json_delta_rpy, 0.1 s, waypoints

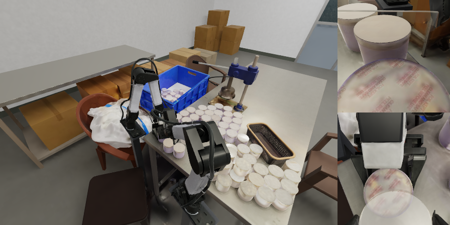R 116 57 99, 23 66 -71, 94 -33 -1, 66. L 119 98 17, -32 -90 -30, -94 33 2, 63. Camera -232 -451 732, 46 63 -62, 81 -59 0

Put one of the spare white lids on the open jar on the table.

{"right": {"position": {"x": 2.4, "y": 7.6, "z": -8.5}, "rotation": {"roll": 0.0, "pitch": -0.2, "yaw": -0.1}, "grip": 0.66}, "left": {"rotation": {"roll": 0.2, "pitch": 0.2, "yaw": -0.5}, "grip": 0.64}}
